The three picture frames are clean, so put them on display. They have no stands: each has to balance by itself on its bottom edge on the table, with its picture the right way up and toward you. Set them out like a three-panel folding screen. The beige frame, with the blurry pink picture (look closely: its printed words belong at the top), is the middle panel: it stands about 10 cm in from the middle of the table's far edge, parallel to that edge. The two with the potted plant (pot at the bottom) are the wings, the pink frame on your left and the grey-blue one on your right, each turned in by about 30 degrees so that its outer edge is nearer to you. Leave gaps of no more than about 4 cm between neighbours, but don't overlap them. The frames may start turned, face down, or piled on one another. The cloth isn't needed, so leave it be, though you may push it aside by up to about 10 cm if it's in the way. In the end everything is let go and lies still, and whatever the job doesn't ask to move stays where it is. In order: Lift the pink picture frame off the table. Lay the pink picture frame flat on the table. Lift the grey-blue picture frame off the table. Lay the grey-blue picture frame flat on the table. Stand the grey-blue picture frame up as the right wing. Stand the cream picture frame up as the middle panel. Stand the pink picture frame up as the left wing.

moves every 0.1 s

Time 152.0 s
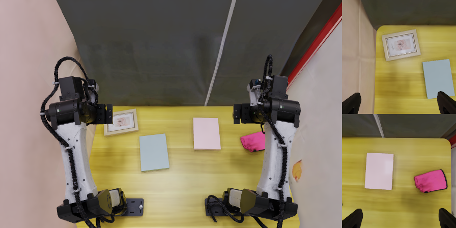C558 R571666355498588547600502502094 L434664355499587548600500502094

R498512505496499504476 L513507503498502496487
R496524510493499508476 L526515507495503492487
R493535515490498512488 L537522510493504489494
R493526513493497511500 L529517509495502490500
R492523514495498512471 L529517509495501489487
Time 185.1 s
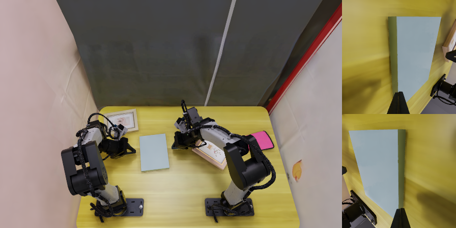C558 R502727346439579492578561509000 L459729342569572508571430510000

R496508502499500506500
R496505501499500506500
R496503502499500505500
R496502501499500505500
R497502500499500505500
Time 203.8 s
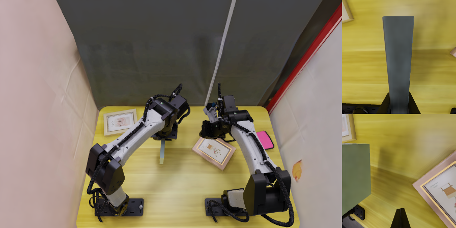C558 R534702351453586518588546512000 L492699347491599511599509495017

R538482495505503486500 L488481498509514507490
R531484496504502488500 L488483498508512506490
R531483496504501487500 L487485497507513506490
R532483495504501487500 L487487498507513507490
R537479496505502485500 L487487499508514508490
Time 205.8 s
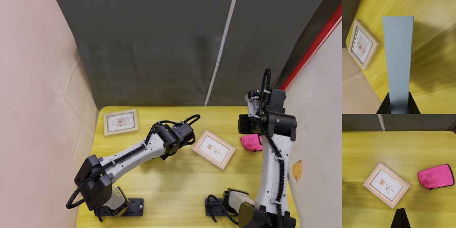C558 R570673349496588547600504501000 L484703342467584543562554443017

R503502503 L496490504515523512490
R503502504 L497491505516522511490
R503502503 L498495507516522512490
R503502503 L499497508517521512490
R503503503 L501502509517517510490
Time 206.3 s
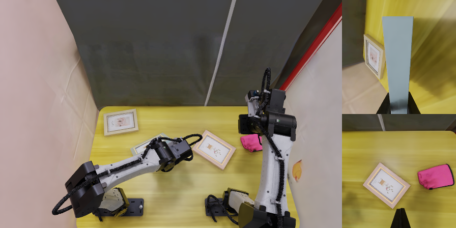C558 R570673349496588547600504501000 L482708340468573560534568435017

R503502504 L503505509517514508490
R503502503 L505509509516509505490
R503502503 L506511508517506502490
R503502504 L508513508517503500490
R503502504 L507518507516501500490
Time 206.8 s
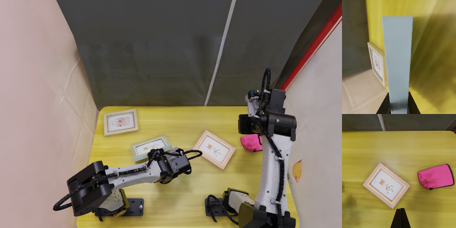C558 R570673349496588547600504501000 L482717339470562573519579441017

R503502503 L506510507512499499490
R503502503 L504505504507499498490
R503502503 L502501503502500498520
R503502503 L499500503501500499520
R503502504 L500503502496500497531
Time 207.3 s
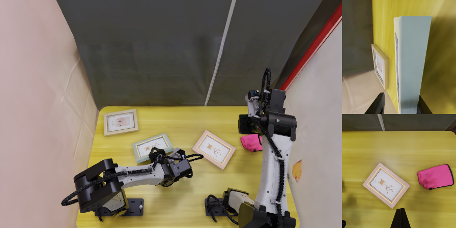C558 R570673349497588547600503501000 L483720340470556577520583447039

R502502503 L501505501491500496515
R502502503 L501508502487500494521
R501502504 L501509503484500492514
R501502504 L503509504483501490522
R501502504 L506508505482502488515
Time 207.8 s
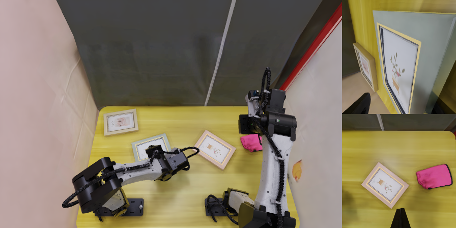C558 R571673349497588547600502501000 L480726341469570564524571434074

R501502504 L508508506482502487517
R501502504 L510509506482503487510
R501502504 L513508506484503487508
R501502504 L515509505485504487500
R501502504 L516506500489503488500
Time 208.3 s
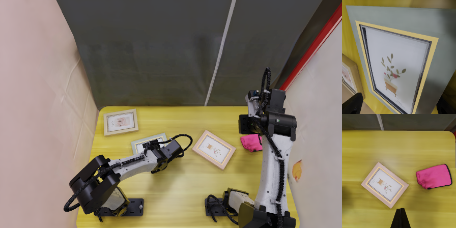C558 R571673349498588547600502502000 L479730342474584549529555421090

R500502504 L517504495492503490500
R500502503 L519496490491502490490
R501501503 L520490486489502489490
R501501503 L518486488490501489495
R501501503 L514482490492500491490
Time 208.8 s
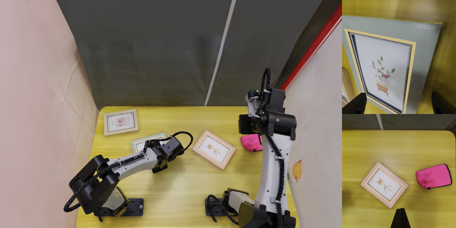C558 R571673349498588547600502502000 L482730340480589540532545416078

R500501503 L511480491493500493490
R500501503 L509479493494500493494
R500501503 L509479494496500493500
R501501503 L507480494496500494500
R501501503 L507479494496500494500
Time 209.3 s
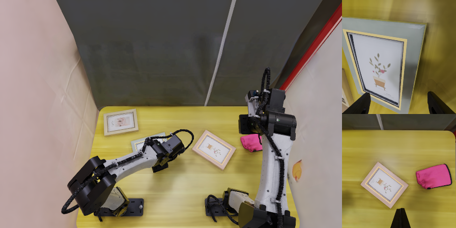C558 R571673349498588547600502502000 L483727337483592535533539414071

R500501503 L507479495496500494500
R500500503 L507481496497500494500
R500500503 L506484496498500494500
R500500502 L506486497499500495500
R500500502 L506487498500500495500
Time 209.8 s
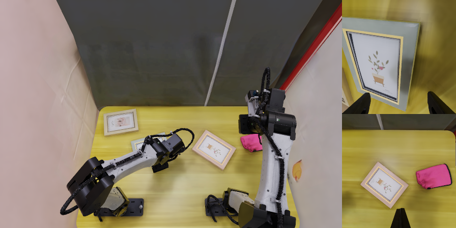C558 R571673349498589546600502502000 L484726336483593532533536412071

R501500502 L507487500500500494500
R501500502 L507487500501499494500
R500500502 L507487500501499494500
R500500503 L507487500501500494500
R500500502 L506487501501500494500
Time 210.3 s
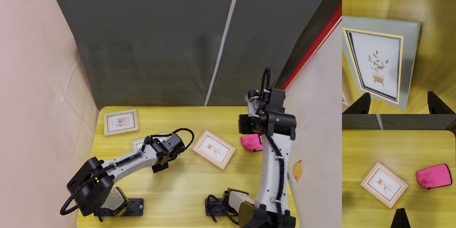C558 R571673349498589546600502502000 L484726336483593532533536413071

R500500502 L506487501500500495500
R500500502 L506487500500500495500
R500500502 L507487500500500495500
R500500502 L507488500500500495500
R500500502 L507487501501500495500
R500500502 L507487501501500494500
R501500502 L507488501500500495500
R501500502 L507488501500500495500
R500500502 L507488501500500494500
R500500502 L507488501501500494500
R500500502 L507488501501500495500
L508488500501500495500
R500500502 L507488501500500495500
R500500502 L507488501500500495500
L507488501500500495500
L507488501500500495500
L507487501500500495500
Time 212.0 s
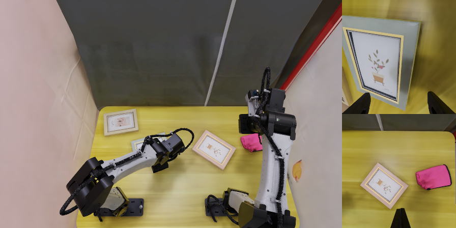C558 R571673350498588547600502502000 L483725336483593532533536413071

L507488501500500495500
L507488500500500495500
L507488500500500495500
L507488500500500495500
R487509502496497503514 L500480505501495492500
R474517504493494505508 L492471510502490490500
R465523504490492507505 L487464513503487488500
R461527503489493508504 L484460514504485487500
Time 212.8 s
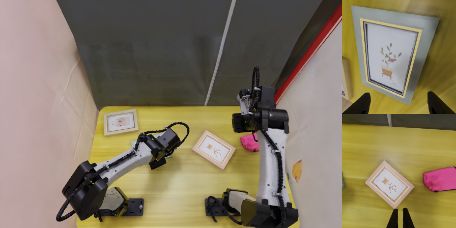C558 R564677351493591541600504509008 L480720339485593533543536417071

R460528502488494509507 L484462512504486488500
R459527502488494509500 L483464510503486488500
R458526502488495509509 L482465509503486488500
R456525501489495509509 L482464508503486487500
R455525500489495509505 L483463508504486487500
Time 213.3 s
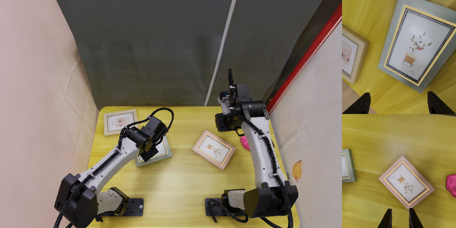C558 R551686354485595529598510517021 L471712344487593534560534428071

R454524500489496509510 L483463507504486486500
R454524500489496508509 L483463506504486486500
R455523500489497508505 L483463505505487486500
R455523498489497507509 L483463505505487486500
R454522497489497507509 L483463504506487486500
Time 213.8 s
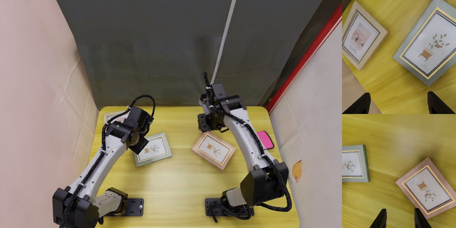C558 R535695356479596518596517523034 L461702347490593534577529443071

R454521497490497507505 L483463504506487486500
R454520496490497507505 L484463503507488486500
R454519496491497507505 L484462503507488487500
R454518496491497507500 L484462502507488487500
R454518496491497507500 L484462502508487487500
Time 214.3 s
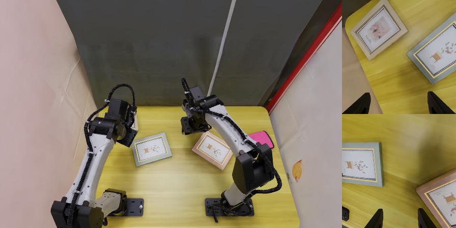C558 R517705355475597505593523528043 L450692349492593537590522463071

R455519497491498507500 L484463501508487487500
R456518497491498507500 L485464500508487487500
R458521497491498507500 L485463500509487487500
R461523498491499506500 L485464500509488487500
R465524497491499505500 L487466500508489488500
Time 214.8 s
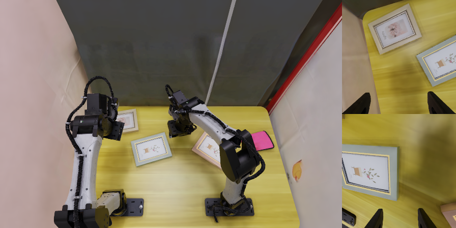C558 R504717356472596496591528530043 L440682349494591541598514484071

R472516497492500505500 L494472500507493490500
R480514496494500505500 L498476501507494491500
R486512496495501504500 L498480501506495492500
R489514495495500504500 L496479502506495492500
R491518491494500503500 L497479503506495493500
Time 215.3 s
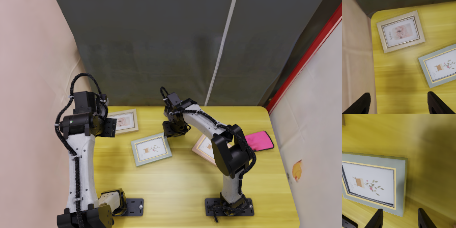C558 R499722358469595495590531530043 L436678349495590543600508495071

R493519488493500502500 L499480503507497493500
R495518486493500501500 L500482502506497494500
R495516487493500501500 L500482502506498494500
R495515486493499501500 L501481503506498495500
R495516486492499501500 L500481503507498495500
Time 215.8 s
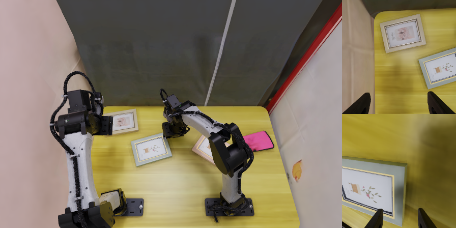C558 R498726359469595496590531529043 L434676349496590544600505500071

R496516485492499501500 L501482503507498495500
R496513485492499501500 L502484502506499496500
R497510484492499501500 L503485502506500496500
R497507485493499501500 L504485503506501496500
R497507484493499501500 L504486503506501497500
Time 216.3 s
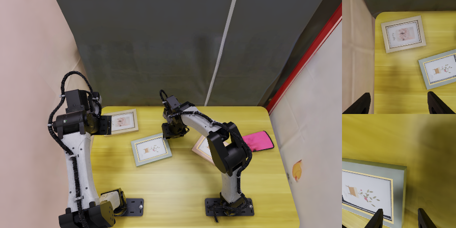C558 R497728359468595495590532529043 L433675349496590544600503502071

R498507484492500500500 L504486503506501497500
R498507484492499500500 L504485503506501497500
R498507484492500500500 L504485503506501497500
R498507484492499500500 L504485503506501497500
R498507484492499500500 L504486503506501497500
R498507484492499500500 L504486503506501497500
R498506484492499500500 L503488502505501498500
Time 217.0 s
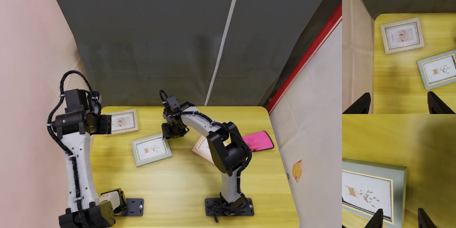C558 R497728359468595495590532529043 L433674349497589545600502502071

R498506484492499500500 L503490502505501498500
R499505485493500500500 L502490501504500498500
R500504487494500500500 L502490501504500498500
R500504487494500500500 L502490501504500499500
R501504487494500500500 L502490502504501499500
R501504487494500500500 L502490502504501499500
R501504487494500500500 L502490502504501499500
R501504487494500500500 L502490501504501499500
R501504487494500500500 L502491501504501499500
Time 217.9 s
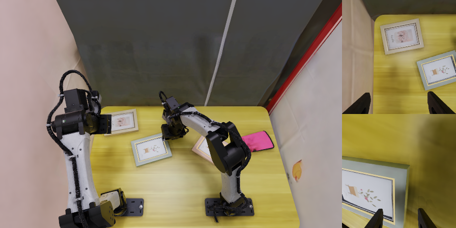C558 R497729357468594493590533529043 L434673350498589546600502502071

R501503489495500500500 L502492501504501499500
R500502491496500500500 L502494501503500499500
R500502491496500500500 L502493501503500499500
R501502491496500499500 L501493501503500499500
R501502491496500499500 L501494501503500499500
R500503489496500499500 L501494500503501499500
R499504487496501500500 L501494500503501499500
R499505487496501500500 L502494500503501499500
R498506488497501500500 L502494501503501499500
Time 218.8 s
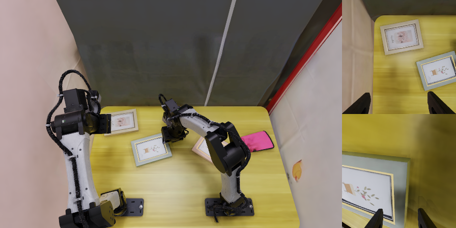C558 R497731354469595490590533528043 L434673350498589546600501502071

R496504492 L502494501503501499500
R496502494 L502494501503501499500
R497503495 L502494501503501499500
R498504497 L502494500503501500500
R499504497 L501494500
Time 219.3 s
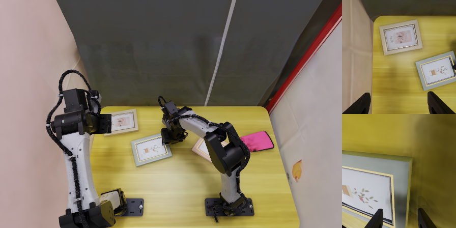C558 R496733354469594490590533528043 L434673350499589546600500502071

R499506497 L500494500
R499508496 L500494500
R499508496 L501494500
R499509496 L501495500
R499510497 L500495500
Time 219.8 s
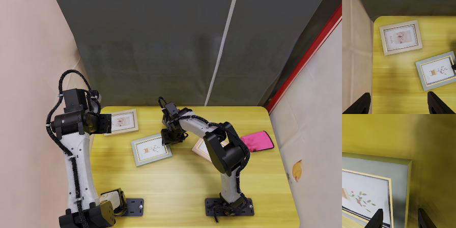C558 R496735354468594491590533528043 L434673350499589546600500502071

R499511496 L500495500
R500512495 L500495500
R500500500500500500500 L501495500
L501495500
R500499500 L500495500
R501499499 L500495500
R501498499 L500495500
R501497499 L500495500
R501496499 L500495500
R502495499 L500495500
R502495499 L500496500
R502495499 L500497501
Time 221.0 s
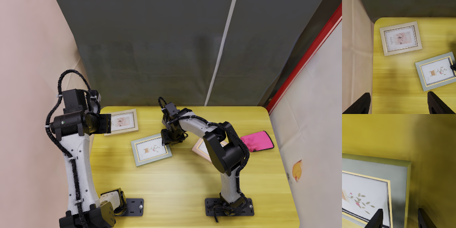C558 R496735354468594491590533528043 L434672350499588548600500502071

R502495499
R501495499
R501495499
R501497500
R501499500
R501499500500500500460
R501499500500500500460
R502499499500500500478
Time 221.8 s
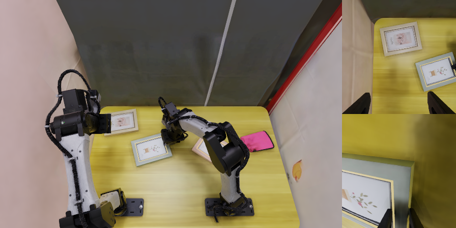C558 R495735354467594491590534528021 L434672350499588548600501502071

R503500500501500499479
R503500500500500499479
R503500500
R503500500
R503500500
R503500500
R503500500
R503500500
R503500500
R502500500
R502500500
hold
R502500500
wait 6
R501495500
R501491500500500500490
R501489500
R500488500
R499471500500500501490
R498455500
R502439501504499501490
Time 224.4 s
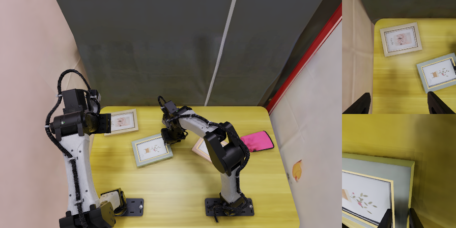C558 R496731353469595489590532528021 L434672350499587548600501502071

R505429502508498501490
R518429501513496498490
R528435499517494494490
R538445498519493489490
R543450499521493486490
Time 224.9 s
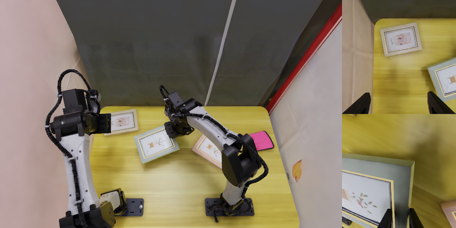C558 R502711354474597502590523538021 L434672350499587548600501502071

R545453502522493485490
R546455503522493484490
R546460503522493482490
R545463503522494481490
R543467504522494480490
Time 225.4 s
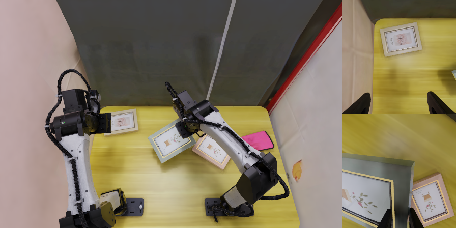C558 R519695353494596527586492550021 L434672350499587548600501502071

R541470504521494480490
R538473505520494479490
R535473507521494478490
R530473508521493478490
R527473510521493478490
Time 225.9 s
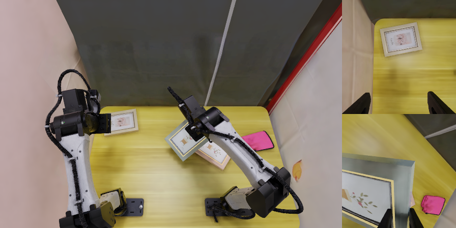C558 R532688354514588546574460554021 L434672350499587548600501502071

R524472514522493479490
R521471517523494479490
R517470520525494479490
R514469521526494479490
R513470522526495479490
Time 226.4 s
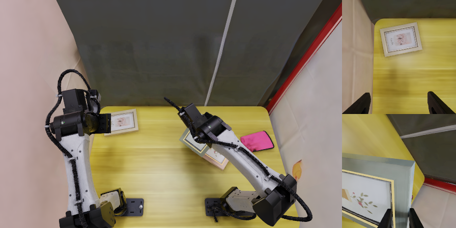C558 R540684356530573562551433554021 L434672350499587548600501502071

R512470523526496480490
R511473523526497479490
R510476523526497479490
R512482525524499481490
R514485528524500483490
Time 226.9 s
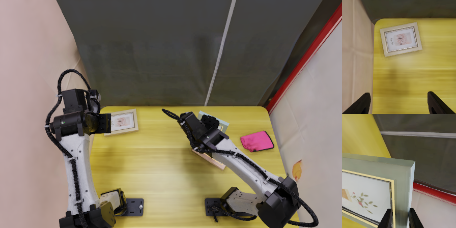C558 R545687361541552575522415547021 L434672350499587548600501502071

R515485532521502490490
R515482533520503496490
R514477532519504501490
R507477525517503502490
R505481521514503503490
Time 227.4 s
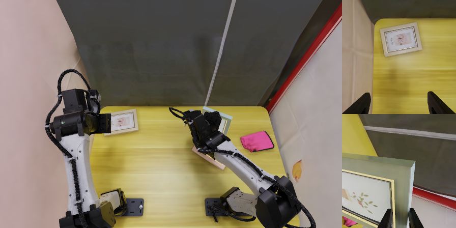C558 R550688369545541579513409540021 L434672350499587549600501502070

R503485520512502504490
R505490519511503504490
R504493518509502504490
R502494517509501505490
R501492517509501505490
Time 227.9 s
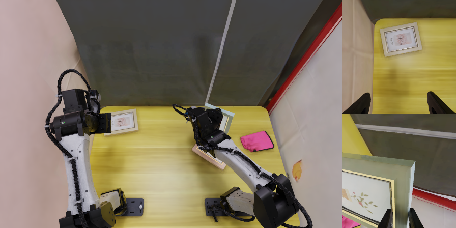C558 R553688372547539580512408538021 L434671350499587549600501502070

R501492517509501506490
R500492516509501505490
R499491514509501505490
R498490511509501505490
R498490510509501506490
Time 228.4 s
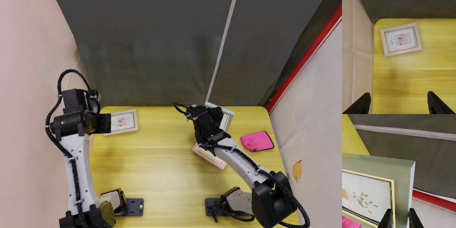C558 R553689374546539580512408538021 L434671350499587549600501502070

R499490509509501506490
R499490509509501505490
R499490509509501505490
R498489509509501505490
R499488509510502506490
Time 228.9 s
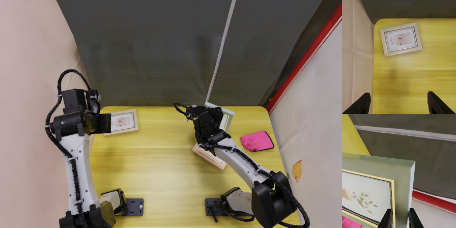C558 R553689375546539580512408538021 L434671350499587549600501502070

R499488509510502506490
R499488508509502506490
R499488508509502506490
R499489508509502505490
R499489508509502505490
R499489508509502506490
R499489508509502506490
R499489508509502505490
R499489508509502505490
R499489508509502505490
R499489508509502505490
R499489508509502506490
R499489508509502505490
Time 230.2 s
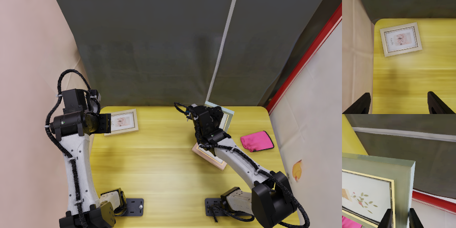C558 R553689375546538581513408536021 L434671350499587549600501502070

R499491506508502505490
R499492506507502504490
R500493505506502504490
R500493505506502504490
R500493505506502504490
R500493505506502504490
R500496505506501504490
R500499505506501504490
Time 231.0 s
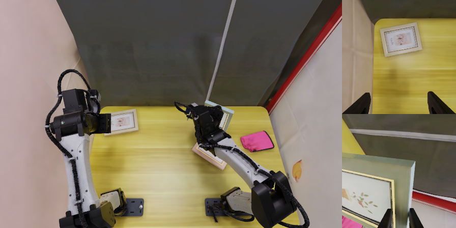C558 R553688376545537581514407534021 L434671350499587549600501502070

R499500504505501503490
R498501504504501503490
R498502504504501503490
R498502503504501503490
R499503503504501503490
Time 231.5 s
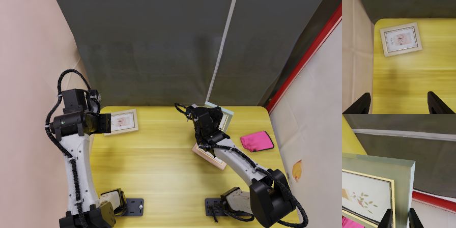C558 R553691376546537581514407534021 L434671350499587549600501502070

R498503503504501503490
R498501503505501503490
R498502503505501503490
R498502503505501503490
R498501504505501503490
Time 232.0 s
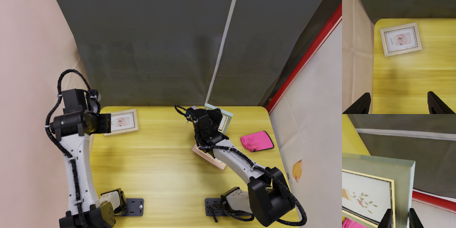C558 R553694376546537581514407535021 L434671350499587549600501502070

R498501504505501503490
R498502503505501503490
R498501503505501503490
R498502503504501503490
R498502503504501503490
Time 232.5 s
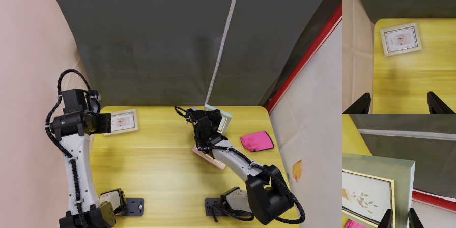C558 R553697376546536581514407534021 L434671350499587549600501502070

R498503503504501503490
R499505502503500502490
R499508502503500502490
R499509501
R499511501
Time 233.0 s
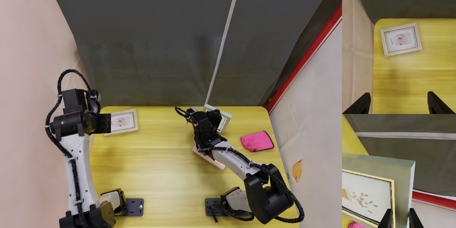C558 R553697376545534582516406530021 L434671350499587549600501502070

R500500500
R500500500500500500490
hold
hold
R500500500500500500514 L499507504499492496500
R500501500500500500514 L499513508498485492500
